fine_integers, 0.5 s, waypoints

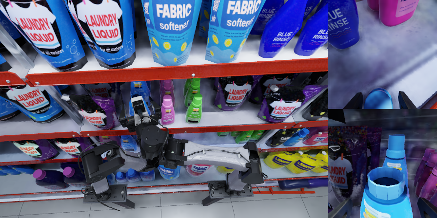R 224 93 458, 96 26 6, 26 -97 0, 91. L 232 -15 25, 67 -40 -63, -51 -86 0, 49. Camera -136 -3 969, 54 1 -84, -3 -100 -3
22439,9301,45792,-20171,-2655,-21378,9119,23234,-1548,2500,25477,-6964,12228,4932

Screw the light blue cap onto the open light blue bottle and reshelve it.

22434,9451,45222,-20287,-2869,-21353,9114,23235,-1547,2500,25478,-6964,12228,4951
